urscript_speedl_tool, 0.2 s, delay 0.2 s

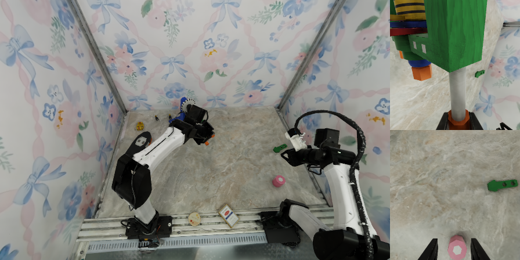R 423 644 371, -17 82 55, 95 0 30, 33. L 84 636 477, 58 71 40, 60 -70 38, 19. Camera 859, 1 78 62, 100 -1 0

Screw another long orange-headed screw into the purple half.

speedl(in_tool([0.000, 0.000, 0.000, 0.00, 0.00, 0.00]), a=5) # right
rq_move(163) # right
speedl(in_tool([0.044, 0.000, 0.000, 0.00, -0.05, -0.01]), a=5) # left
rq_move(213) # left
